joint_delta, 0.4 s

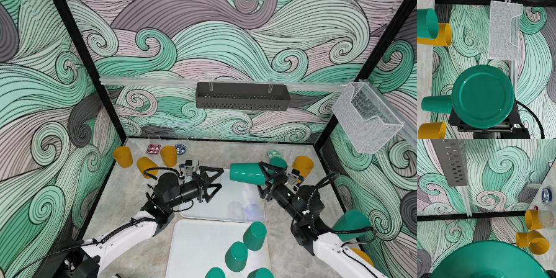R joints 19 70 35 33 -16 90, 361 -130 267, 82 57 -2, -2 -1 -100, 80. L joints -30 81 43 36 32 -90, 321 14 271, 46 -89 -2, 2 -1 100, 92. Camera -46 39 852, 69 3 -72, 5 -100 1

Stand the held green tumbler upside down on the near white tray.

R610475492483609504459 L500500500500500500501
